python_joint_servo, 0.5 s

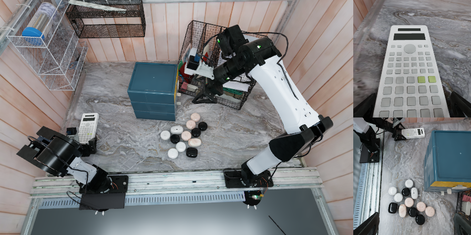R joints 27 87 106 -82 -35 -48, 238 -80 334, 7 69 -72, 99 -11 -1, 97. L joints 63 84 7 24 51 45, 213 435 14, 86 -2 -51, -2 -100 1, 97. Camera -180 -6 844, 52 -1 -86, -3 -100 -1
right.servo_j([0.475, 1.512, 1.846, -1.423, -0.612, -0.833])
right.gripper.move(0.097)
left.servo_j([1.096, 1.466, 0.116, 0.426, 0.896, 0.782])
left.gripper.move(0.097)

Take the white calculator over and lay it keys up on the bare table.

left.servo_j([1.146, 1.029, 0.248, -0.187, 0.918, 0.847])
